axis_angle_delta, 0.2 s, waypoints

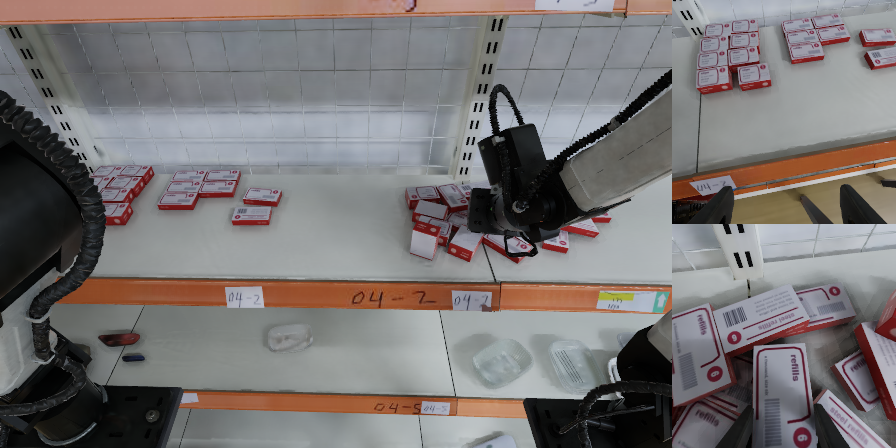R 342 -236 27, 72 -11 -68, -14 -99 1, 36. L 164 415 137, 74 -14 -65, -17 -99 1, 68. Camera -178 -6 473, 74 5 -67, 4 -100 -3

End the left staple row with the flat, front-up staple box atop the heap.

right position: -1.4 0.1 1.9; rotation: -0.34 0.84 0.43 2.2; gripper: 2.2
left gripper: 6.9
